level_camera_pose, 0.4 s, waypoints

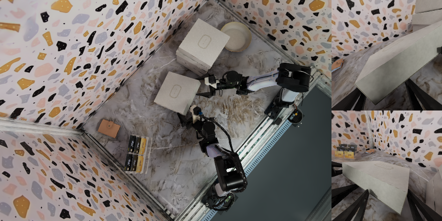R 171 1057 300, -98 21 -5, -5 0 100, 79. L 101 1089 175, -63 26 73, 77 27 58, 74. Camera 1164, 0 99 16, 100 0 0
R543764325402521495495500600079 L525772294437526573577527558074

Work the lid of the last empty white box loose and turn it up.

R543764325402521495495500600080 L524770294434522572575528560064
